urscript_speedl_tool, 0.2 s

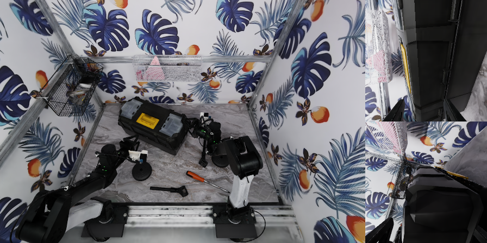R 20 717 558, -81 3 59, 18 96 20, 92. L -244 726 453, 44 22 87, -10 98 -19, 53. Camera 894, 0 78 63, 100 0 0

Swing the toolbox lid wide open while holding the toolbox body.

speedl(in_tool([0.002, 0.005, -0.003, 0.00, 0.00, 0.00]), a=5) # right
rq_move(1) # right
speedl(in_tool([-0.152, -0.006, 0.035, -0.06, -0.25, -1.06]), a=5) # left
rq_move(118) # left
